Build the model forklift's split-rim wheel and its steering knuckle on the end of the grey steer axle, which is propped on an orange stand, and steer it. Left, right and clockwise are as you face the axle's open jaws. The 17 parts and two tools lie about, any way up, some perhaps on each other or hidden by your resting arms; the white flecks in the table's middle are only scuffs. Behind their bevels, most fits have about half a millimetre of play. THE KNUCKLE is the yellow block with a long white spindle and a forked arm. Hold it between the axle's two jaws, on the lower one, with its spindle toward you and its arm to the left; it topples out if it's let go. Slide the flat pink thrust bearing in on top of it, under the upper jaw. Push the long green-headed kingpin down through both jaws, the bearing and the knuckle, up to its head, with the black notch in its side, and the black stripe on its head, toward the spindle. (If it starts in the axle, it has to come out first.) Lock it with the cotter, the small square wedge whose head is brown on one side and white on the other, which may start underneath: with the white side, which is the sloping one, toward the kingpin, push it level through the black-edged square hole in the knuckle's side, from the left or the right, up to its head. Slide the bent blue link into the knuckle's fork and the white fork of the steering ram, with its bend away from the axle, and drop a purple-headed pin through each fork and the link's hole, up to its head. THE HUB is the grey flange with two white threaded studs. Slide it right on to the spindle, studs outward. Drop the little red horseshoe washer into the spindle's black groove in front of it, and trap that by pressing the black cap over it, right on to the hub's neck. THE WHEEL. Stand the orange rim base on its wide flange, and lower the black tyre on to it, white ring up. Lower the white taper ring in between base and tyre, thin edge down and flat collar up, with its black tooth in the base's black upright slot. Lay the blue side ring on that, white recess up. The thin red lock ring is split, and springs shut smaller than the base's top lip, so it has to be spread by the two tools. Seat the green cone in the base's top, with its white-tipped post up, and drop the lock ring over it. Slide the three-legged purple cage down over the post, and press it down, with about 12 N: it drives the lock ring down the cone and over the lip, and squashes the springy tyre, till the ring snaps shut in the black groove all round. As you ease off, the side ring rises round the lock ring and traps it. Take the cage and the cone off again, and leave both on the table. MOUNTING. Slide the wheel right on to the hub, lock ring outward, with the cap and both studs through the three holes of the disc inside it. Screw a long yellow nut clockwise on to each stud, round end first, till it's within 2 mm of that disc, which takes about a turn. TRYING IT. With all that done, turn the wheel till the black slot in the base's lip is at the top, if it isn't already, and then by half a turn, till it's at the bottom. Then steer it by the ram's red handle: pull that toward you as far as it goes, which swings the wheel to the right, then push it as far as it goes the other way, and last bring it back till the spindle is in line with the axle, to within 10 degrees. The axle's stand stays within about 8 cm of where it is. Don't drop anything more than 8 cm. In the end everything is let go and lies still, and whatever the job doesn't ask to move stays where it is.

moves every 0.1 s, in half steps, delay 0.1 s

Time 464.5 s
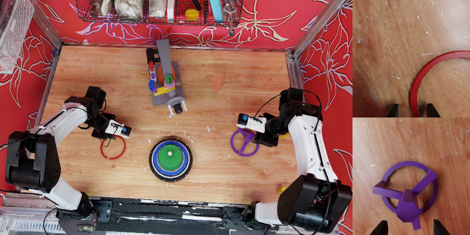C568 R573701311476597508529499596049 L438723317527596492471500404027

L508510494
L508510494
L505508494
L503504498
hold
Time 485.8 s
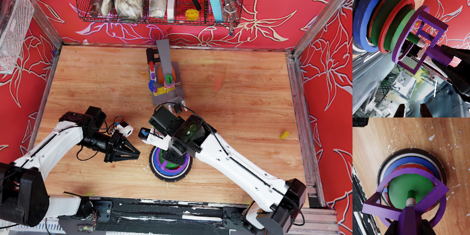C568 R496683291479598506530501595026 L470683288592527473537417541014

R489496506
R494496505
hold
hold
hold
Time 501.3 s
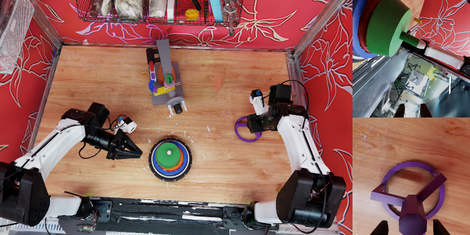C568 R577705324495597524597499523048 L473683289590533470540411523014

R502478493 L518510504557528502500
R502486496 L518508504557528502500
R503484500 L518508504558528501522
R504484502 L516506505558528501522
R504484505 L518504507561530501512
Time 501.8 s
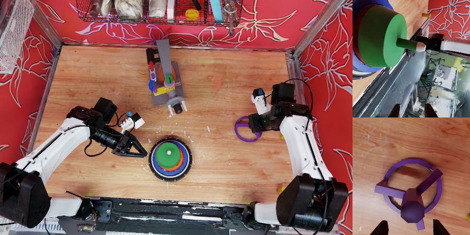C568 R577702322495597524597499523048 L476684288584543467543410491029

R502486503 L519500508563530500500
R501490502 L517498509564530499500
R500494500 L517498509564530499500
L517496509564528499500
L518496511564530499500
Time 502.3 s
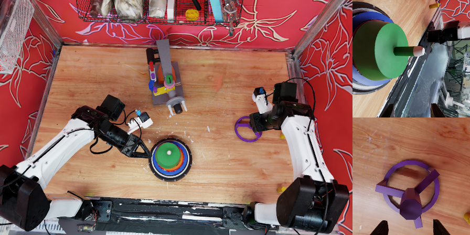C568 R577701323495597525597499523048 L479686288577555467540419458035

L520494513566530498500
L519494515566530498500
L519494515566528498500
L521492517565528496500
L522490519566528495500
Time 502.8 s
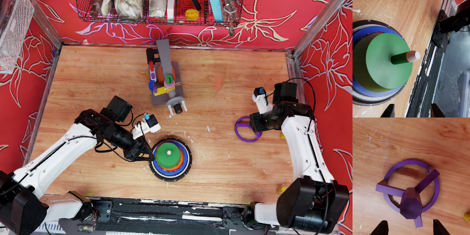C568 R577701323495597525597499523048 L482687288571565473531437429035

L522490519565530496500
L522490519566530498500
L523490520566530498500
L524488522566528495500
L524486522566528495500
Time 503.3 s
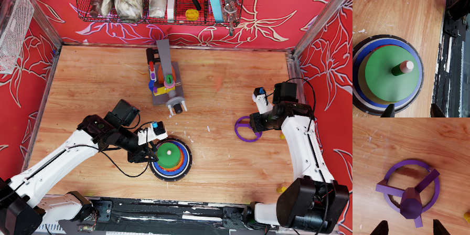C568 R577701323495597525597499523048 L485688288566572482516462409035

L523488520564528494500
L521494517562526496500
L519496515556524498500
L518494517553522497500
L516490518542516496500
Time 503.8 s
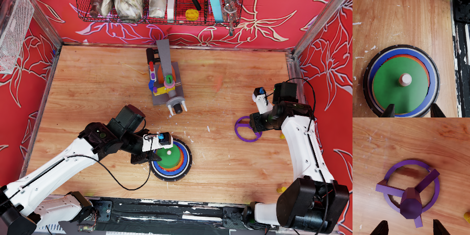C568 R577701323495597525597499523048 L488688289565576493500491400035

L511490514529510495500
L508488511521506494500
L507488510515504494500
L508488507514504495500
L506488505514504495500
